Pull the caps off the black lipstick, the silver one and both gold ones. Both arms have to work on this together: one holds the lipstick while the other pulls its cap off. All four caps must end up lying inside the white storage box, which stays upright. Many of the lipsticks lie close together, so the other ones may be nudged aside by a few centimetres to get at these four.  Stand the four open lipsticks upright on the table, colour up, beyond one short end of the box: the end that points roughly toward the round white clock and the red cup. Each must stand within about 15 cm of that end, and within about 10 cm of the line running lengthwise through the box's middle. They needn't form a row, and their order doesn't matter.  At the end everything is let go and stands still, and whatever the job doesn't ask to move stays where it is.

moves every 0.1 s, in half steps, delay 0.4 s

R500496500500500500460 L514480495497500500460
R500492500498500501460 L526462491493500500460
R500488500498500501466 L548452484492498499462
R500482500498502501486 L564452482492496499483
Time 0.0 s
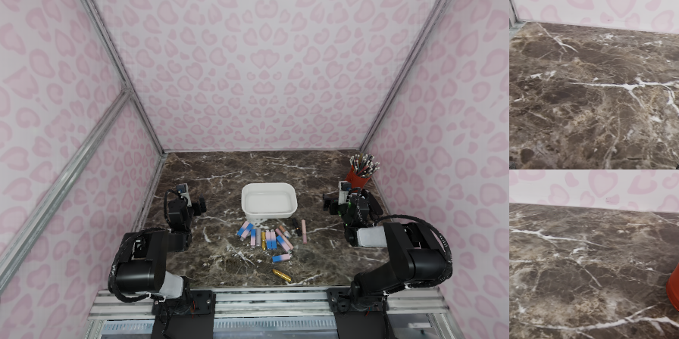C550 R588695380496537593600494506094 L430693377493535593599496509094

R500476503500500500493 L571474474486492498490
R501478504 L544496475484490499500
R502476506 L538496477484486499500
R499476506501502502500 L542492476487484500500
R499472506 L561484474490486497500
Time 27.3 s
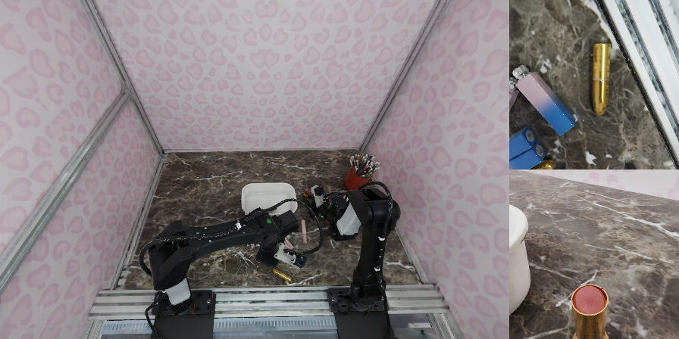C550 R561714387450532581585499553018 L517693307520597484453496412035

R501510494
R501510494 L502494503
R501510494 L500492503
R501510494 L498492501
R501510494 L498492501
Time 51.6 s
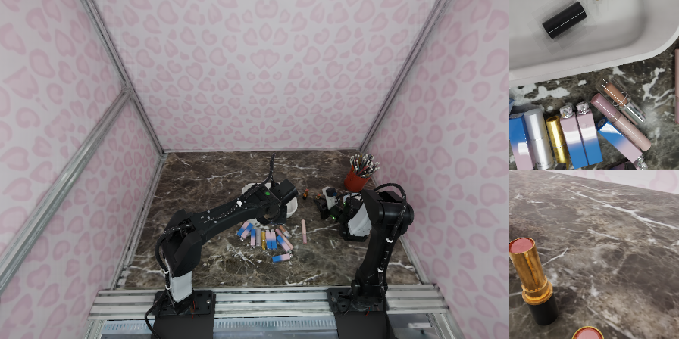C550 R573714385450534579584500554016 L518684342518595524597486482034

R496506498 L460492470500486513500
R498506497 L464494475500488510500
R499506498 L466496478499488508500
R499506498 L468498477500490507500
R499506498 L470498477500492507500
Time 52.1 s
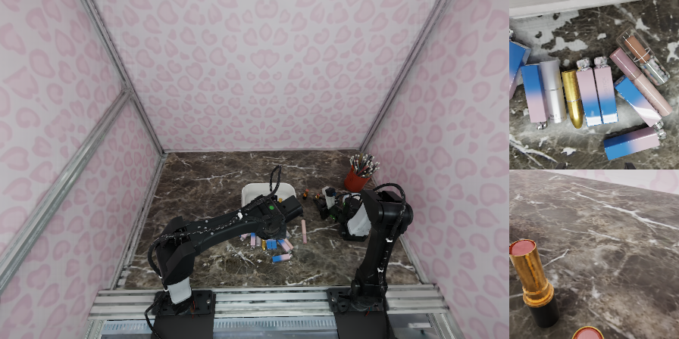C550 R572714385450534580584500554016 L514685330508597523599495486034

R500506497 L472498479500492507500
R500504497 L475496484499492506500
R500504497 L475496484501492504500
R500504497 L476492488501492504500
R500504497 L478488491502492503500
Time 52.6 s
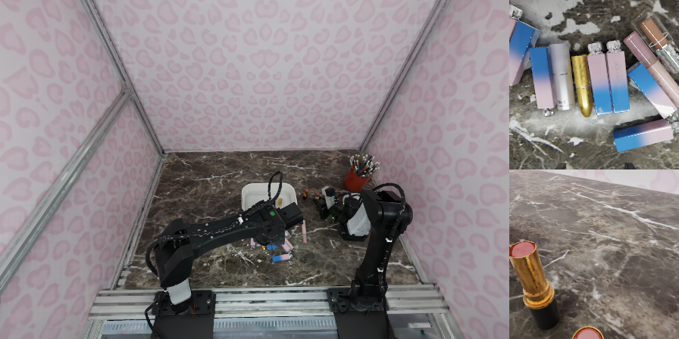C550 R572714385450533580584500554016 L512687326504597522599499489034

R500504497 L482486496502494503500
R500504497 L482486499501494502500
R500504497 L482486496501494502500
R500504497 L482486496501494502500
R500504497 L482488496500494503500
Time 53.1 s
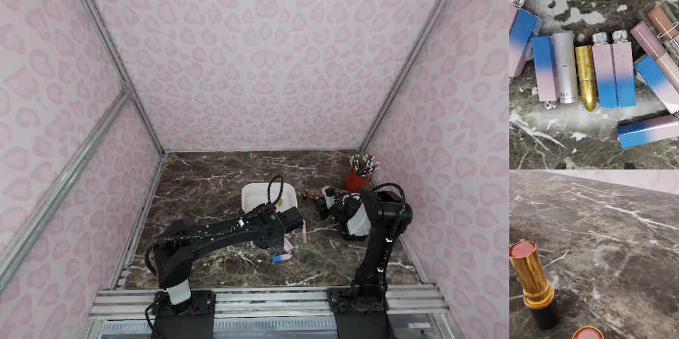C550 R572714385450533580584500554016 L511689324502597522599500490034

R500504497 L485494496
R500504497 L489500498
R500504497 L494502499
R500504497
R500504497
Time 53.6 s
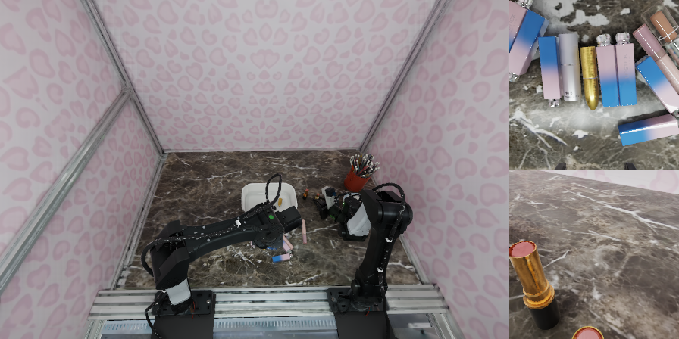C550 R572714385450534580584500554016 L510687324502597523600500492034

R500504497
R500504497
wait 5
R500500497500500500519 L503512508500500500471
R500498497500500500519 L504526515500498500471
R499496498500500500516 L504548522502496499486
R502490503 L503568528501492502500
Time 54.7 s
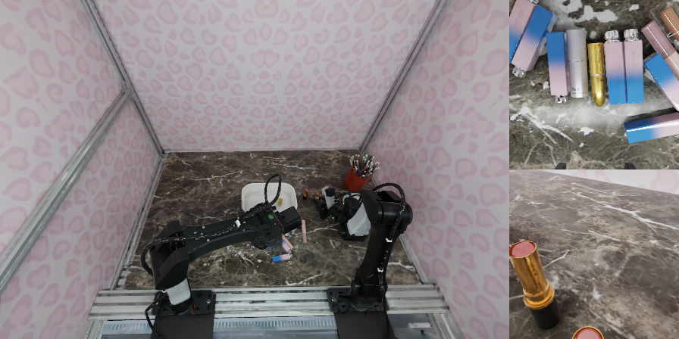C550 R572714385450534580584500554016 L509687324500597522600501493034

R512482489 L503580528501492502500
R521472474 L509580528502492499500
R526464465 L510572523503492498500
R529456468508502501500 L511566522502492496500
R522450479513500500500 L510556517502494496500
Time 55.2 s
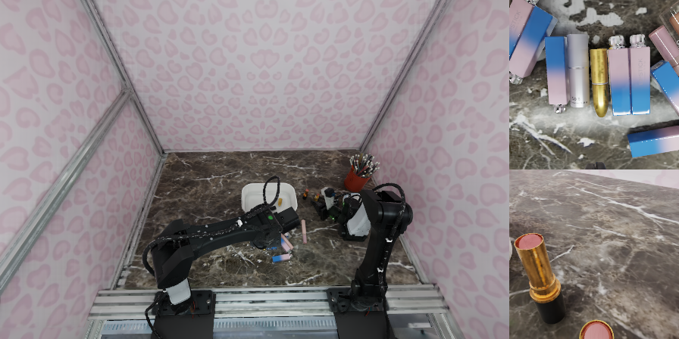C550 R572715384449535578584501555034 L508692326499597522600502495001

R518446487517496500500 L509550516502494496500
R512442493519494498500 L507542512
R510440500522494499500 L506540508
R504440509523494498500 L503530508
R503442510525494496500 L502528506
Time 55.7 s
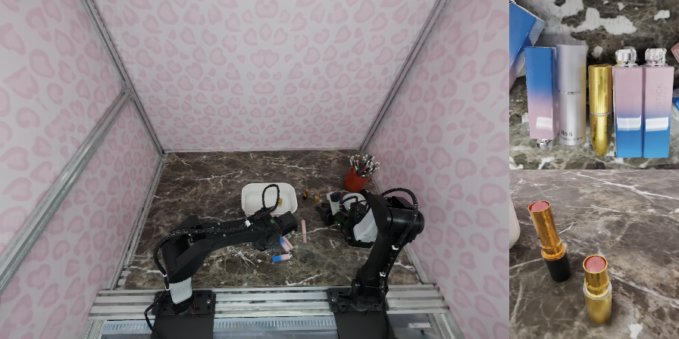C550 R576715375451541577586506551034 L508704328498597522600502498001

R504442509525494496500 L499526506
R507442510526494498500 L498526504
R507440510528494497500 L495524504
R507440510528494497500 L498520504
R506440508526494495500 L495516504
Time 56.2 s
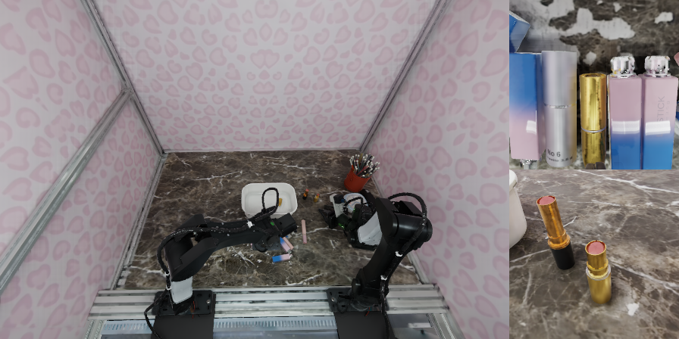C550 R578714372451542576586508551034 L510708329500597523600500499001

R504440515526494495500 L495516504
R502444519526494495500 L495516504
R500450520525494496500 L495516504
R500450520525496496500 L496514501
R501450522526496495500 L497508500
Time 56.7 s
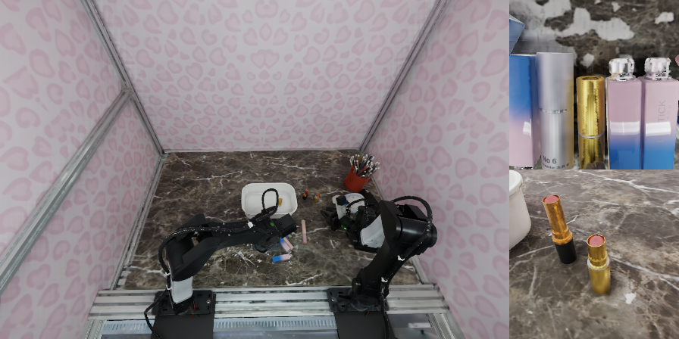C550 R580712369451542576586508551034 L510709329500597524600500499001

R501448522526496495500
R501450522525496496500
R503456520523498498500
R503468518518498497500
R502478513513500498500
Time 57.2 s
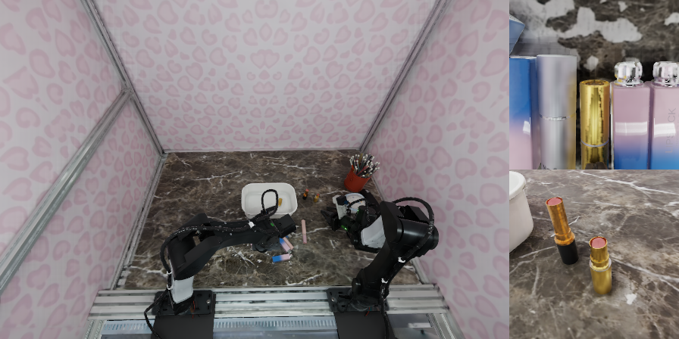C550 R579711369450542576585508552034 L509711330499597523600501500001

R502488509509500498500
R503492508
R502498503
R501504502
R500506500
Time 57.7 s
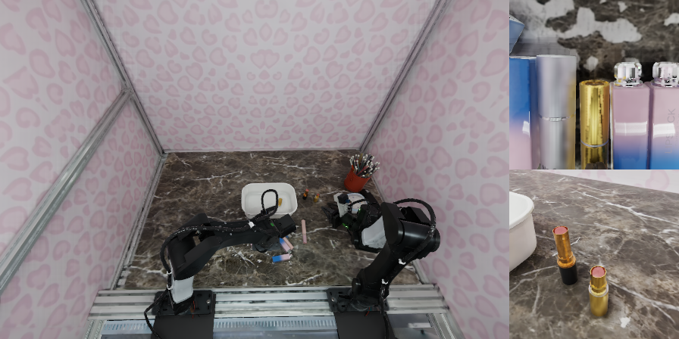C550 R579706371449535579584502554034 L509711330499597523600501500001

R500506500
R500506500
R500508500
R502506499
R502506499
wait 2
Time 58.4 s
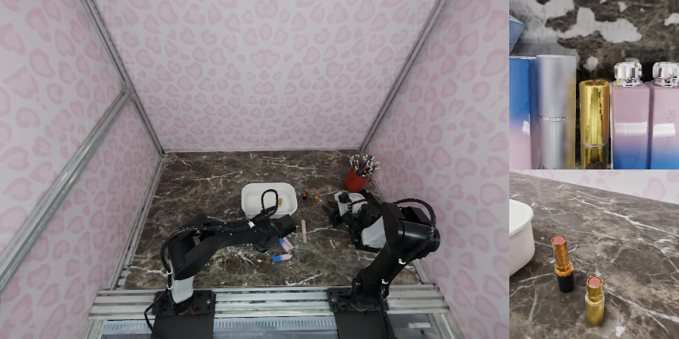C550 R580705372449533580584500554034 L509711330499597523600501500001

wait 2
L496508498
L492514496
L491516494
L490518493
L491522494500500503533
L491526494498500504533
L495530494495500504519
